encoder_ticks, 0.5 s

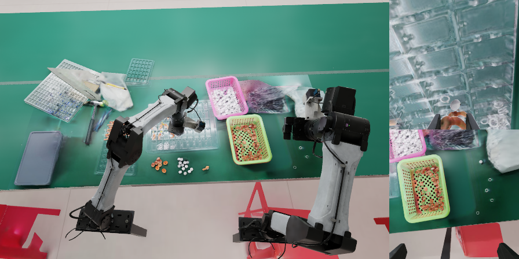R joints -13 77 98 -85 -6 -11, 275 -355 321, 46 0 -89, -1 -100 -1, 95. L joints -33 138 119 -72 0 63, 388 59 44, -2 1 -100, -99 10 2, 28. Camera -85 -42 976, 46 3 -89, 6 -100 0
1905,2929,3167,1085,1985,1928,95,1675,3623,3401,1228,2049,2762,28

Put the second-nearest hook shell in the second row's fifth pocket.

1905,2929,3167,1085,1985,1928,95,1674,3637,3383,1259,2048,2760,23
